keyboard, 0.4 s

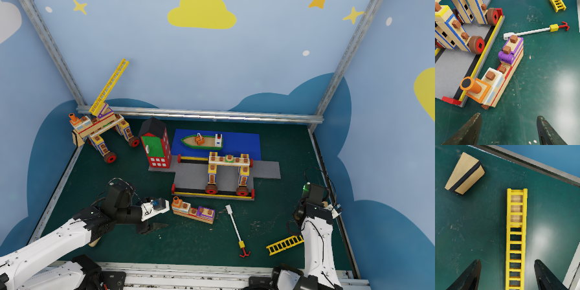R 354 819 291, 39 90 17, 38 1 -92, 57. L -159 792 314, 75 62 23, 21 11 -97, 61. Camera 901, 3 78 62, 100 -3 0

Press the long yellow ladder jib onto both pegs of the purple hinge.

R> d7 f11 s1
